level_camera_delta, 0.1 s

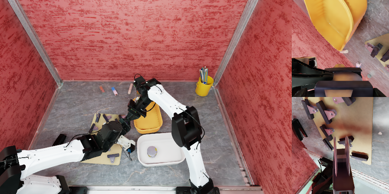R -87 725 448, -61 74 -29, 79 55 -26, 7. L -109 725 411, 30 54 79, -68 70 -22, 70. Camera 888, 0 77 63, 100 0 0

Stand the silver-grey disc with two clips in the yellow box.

R500497499500500501493 L498503498500499501501
